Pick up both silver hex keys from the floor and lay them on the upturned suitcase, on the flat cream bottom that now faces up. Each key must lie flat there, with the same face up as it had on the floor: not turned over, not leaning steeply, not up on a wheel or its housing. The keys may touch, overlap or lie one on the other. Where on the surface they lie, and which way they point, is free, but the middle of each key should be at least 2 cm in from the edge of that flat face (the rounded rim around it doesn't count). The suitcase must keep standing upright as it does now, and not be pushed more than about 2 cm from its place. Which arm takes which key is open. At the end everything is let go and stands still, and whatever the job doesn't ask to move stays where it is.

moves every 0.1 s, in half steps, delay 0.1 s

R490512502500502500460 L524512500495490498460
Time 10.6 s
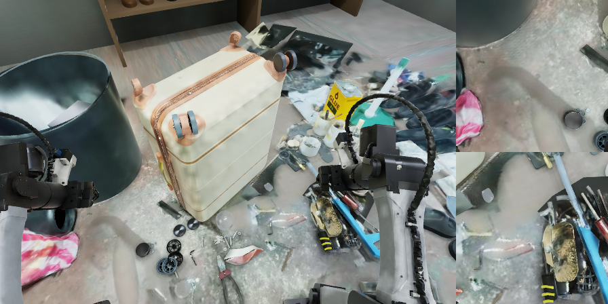C551 R574642340500587549600497505093 L397646328497589545600499507093

R479526503498504501460 L548524500491478495460
R462550497496506502460 L594544495487472495460
R446558491496506502478 L619558491485464496478
R442562487498506501488 L632562481490460502488
R442560487500506500500 L627558476496456506500
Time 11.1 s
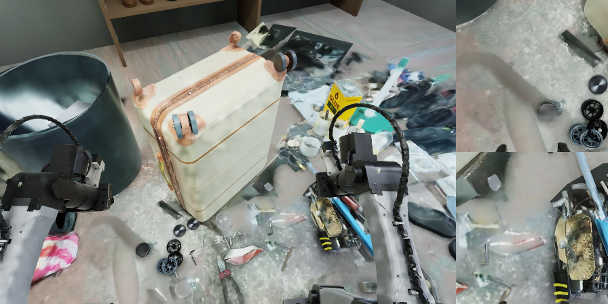C551 R566653339498590543600499507034 L416654327498593536599498511033

R444562488503506501500 L621562468507456510500
R446564487503506501500 L618564465512456512500
R448564486504506500500 L613570454519458513500
R448564486505506502500 L612570451527460512500
R447566484507504501500 L604574439536464508500
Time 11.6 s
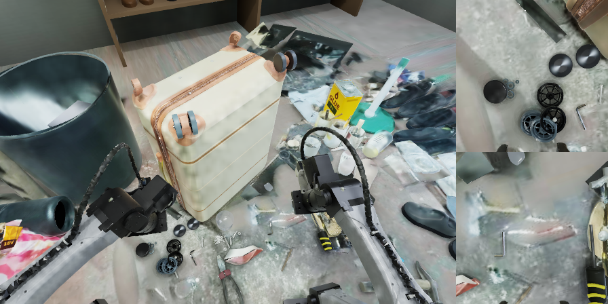C551 R553670334497592538599498511034 L447668316487593535598506519032

R448566486508504503500 L598572435544468505500
R450568487511502504500 L588578426548476499500
R454570490511502504500 L582582422550482495500
R464564494511502504500 L560584428547488492500
R471558500511502504500 L545582439542492490500
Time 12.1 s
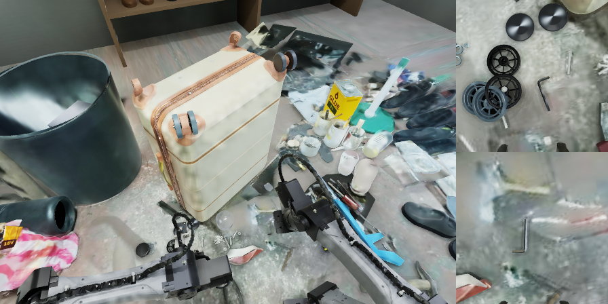C551 R543688327496593536599498516034 L470687296483584552597506523032

R481542506510502502500 L520568467534492492500
R489534509508502503500 L505556487526494495500
R494518511507504501500 L493534505519496498500
R499514507 L487520510512498503500
R502508504 L489506509511500506500
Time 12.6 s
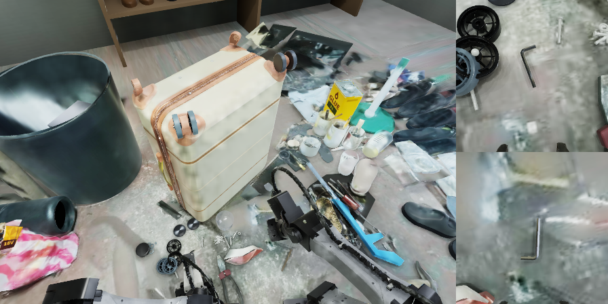C551 R540697326494592538599499517034 L474701288485577563597499525032

R503504501 L488500508510500507500
L485498506509500509500
L484498507507500510500
L483498505508500512500
L481498506508500512500
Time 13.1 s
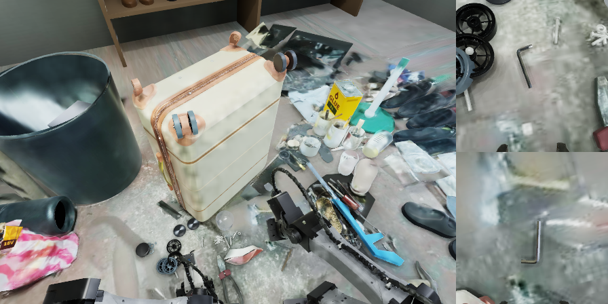C551 R540697327494592539599500516034 L475701289486576563597496525032

L483498505507500510500
L485496505504502509500
L488496503502502505500
L494498501
hold
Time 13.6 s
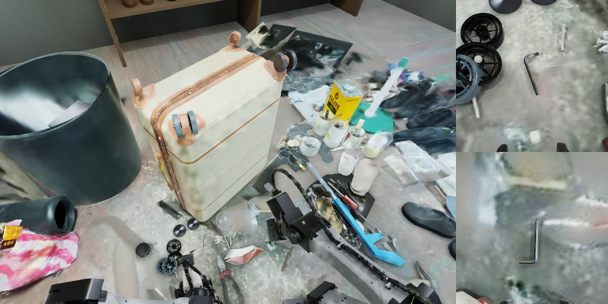C551 R540697327495592539599499515033 L473701290483573566597500525032

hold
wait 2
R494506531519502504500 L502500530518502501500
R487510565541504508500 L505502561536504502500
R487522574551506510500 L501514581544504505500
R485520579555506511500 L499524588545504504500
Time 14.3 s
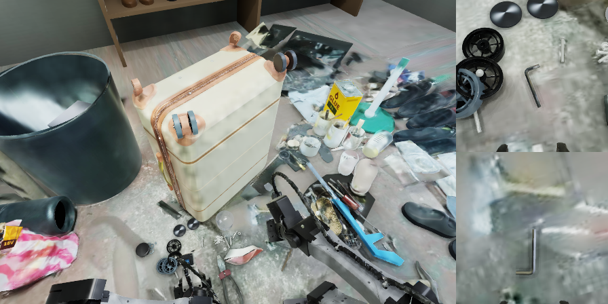C551 R541702329496589545599498514033 L472702293483567572597500523032

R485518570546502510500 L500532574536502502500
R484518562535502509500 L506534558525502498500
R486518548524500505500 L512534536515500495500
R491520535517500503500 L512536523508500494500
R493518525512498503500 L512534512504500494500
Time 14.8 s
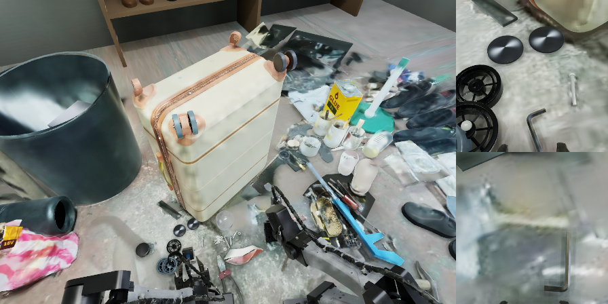C551 R540711336494580560599499511033 L469709304480553582598502522032

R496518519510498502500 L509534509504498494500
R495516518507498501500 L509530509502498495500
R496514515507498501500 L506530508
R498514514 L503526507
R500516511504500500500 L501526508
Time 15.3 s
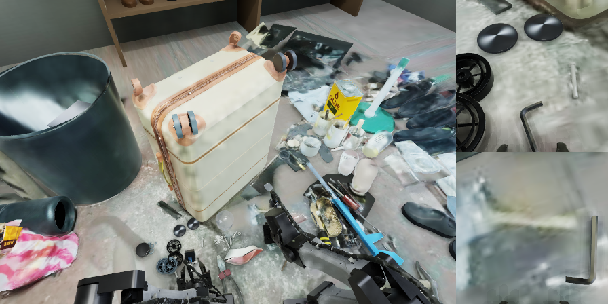C551 R539716337494579561599499511033 L469714304481552583598502521032

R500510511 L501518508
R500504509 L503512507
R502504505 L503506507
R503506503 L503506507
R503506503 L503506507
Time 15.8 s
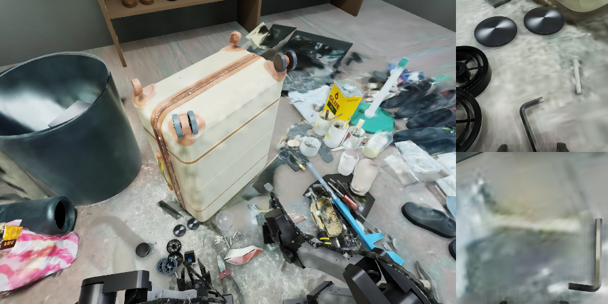C551 R539717338493578563599499511033 L469716304481552583598501521032

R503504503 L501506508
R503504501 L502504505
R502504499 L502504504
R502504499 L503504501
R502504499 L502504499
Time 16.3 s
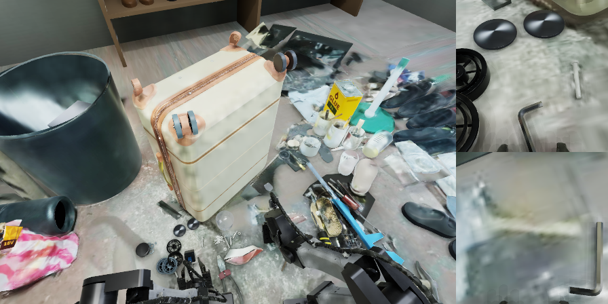C551 R539717338493577564599499512033 L469716305481551584598500522032

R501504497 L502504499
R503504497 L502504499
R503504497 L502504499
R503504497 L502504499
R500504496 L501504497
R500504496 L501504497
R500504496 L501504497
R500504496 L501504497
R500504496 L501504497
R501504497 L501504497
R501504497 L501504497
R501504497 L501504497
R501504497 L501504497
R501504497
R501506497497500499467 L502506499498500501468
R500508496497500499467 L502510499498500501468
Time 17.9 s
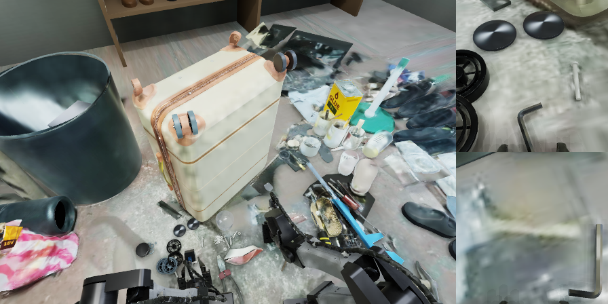C551 R539717339493577564599499512023 L469716305481551584598500522022

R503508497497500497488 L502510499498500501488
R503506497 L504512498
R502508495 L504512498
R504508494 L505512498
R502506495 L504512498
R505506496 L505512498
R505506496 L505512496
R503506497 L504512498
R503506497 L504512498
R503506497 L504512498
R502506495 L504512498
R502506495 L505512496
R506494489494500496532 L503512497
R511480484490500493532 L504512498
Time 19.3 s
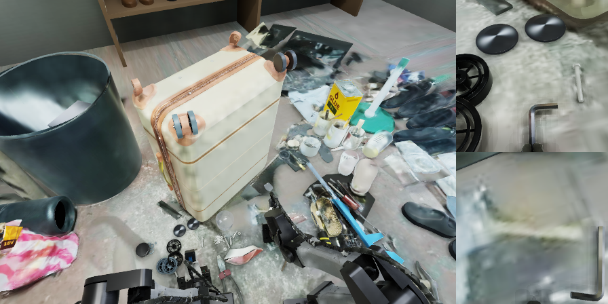C551 R539717339494577564599499511006 L469716306480550584598502522003

R505456487492498497521 L504512498
R498434496498498501500 L505512498
R504420533514504507500 L505512498
R516416565526512510500 L503512497
R532440582530516509500 L504512498
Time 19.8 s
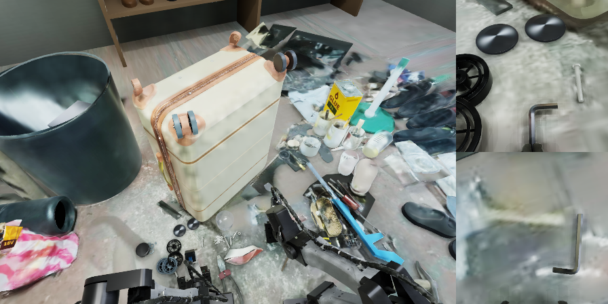C551 R542711337497580559599496510032 L469716306480550584598502522003

R537458589532518508500 L504512498
R522474584532512508500 L503512497
R511480578529506507500 L503512497
R496486561527500508500 L503512497
R492492547525500507500 L504512498
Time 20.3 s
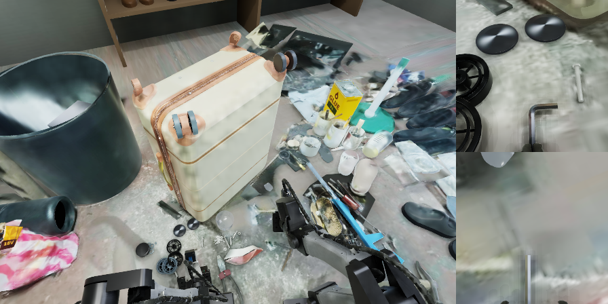C551 R550713346504578563600496499032 L469716306480550584598502522003

R489494535523498507500 L503512497
R490494531520498506500 L505512498
R489490533520498506500 L504512498
R492496526516500506500 L505512498
R495500518512500503500 L505512498
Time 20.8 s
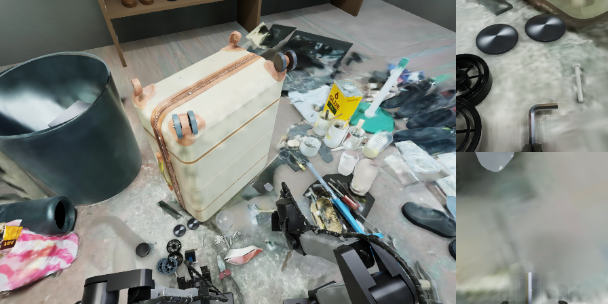C551 R550717349503575566600497499032 L469716306480550584598502522003

R499506507508500503500 L503512497
R499506503 L504512498
R500506500 L504512498
R501506497 L503512497
R503506497 L503512497
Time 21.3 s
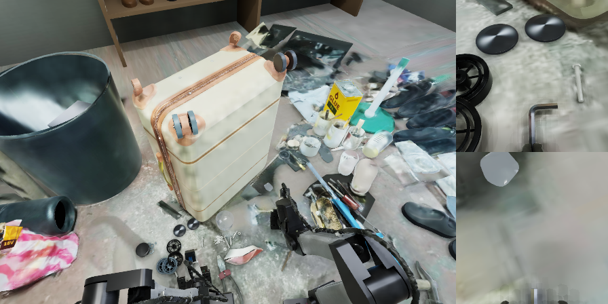C551 R549717351501572570600499499032 L469716306480550584598502522003

R502506495 L503512497
R502506495 L505512498
R502506495 L504512498
R502506495 L505512498
R503506497 L503512497
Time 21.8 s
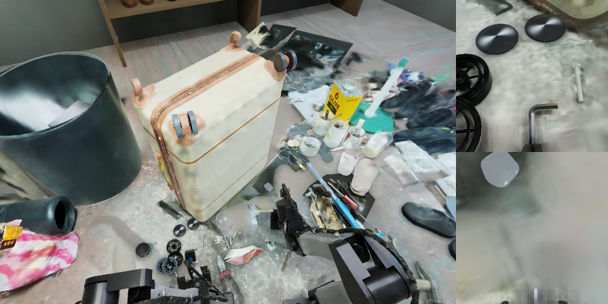C551 R549717351501571570600499499032 L469716306480550584598502522003

R502506495 L503512497
R502506495497500499468 L503512497
R502506495497500499468 L503512497
R502506495497500499488 L503512497
R504506494 L503512497
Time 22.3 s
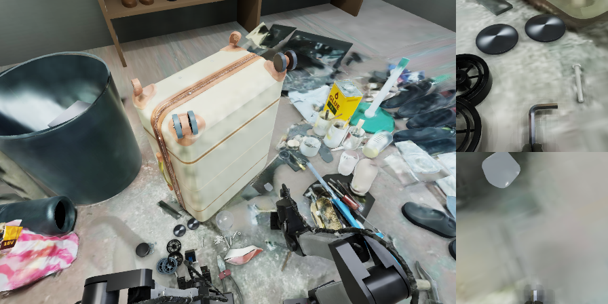C551 R549717351501571571600500499003 L469716306480550584598502522003

R504506494 L503512497
R502506495 L503512497
R502506495 L503512497
R503506497 L503512497
R503504497 L503512497
R503504497 L503512497
R503504497 L505512496
R503504497 L503512497
R501504497 L503512497
R501504497 L503512497
R499482494495498498498 L498476496495500504497
R497460488492498497498 L494440496494502511497
R480408500497492499498 L501388506485506506497
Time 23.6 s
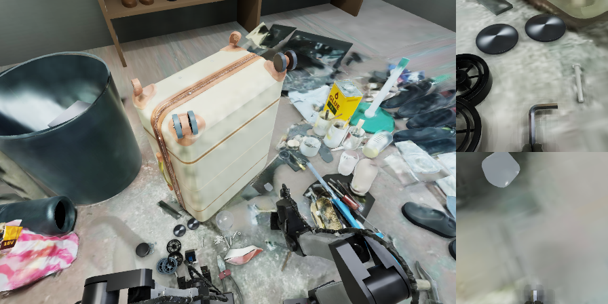C551 R549717350501572569600499499003 L469716305479551583597503522003

R462356519510488502498 L502342519483510501497
R441308550528482509498 L495312537484514494497
R427288558539476513498 L484312547484518494497
R425294548539474513498 L465326548488526497497
R424298540537472514498 L456334548490530498497
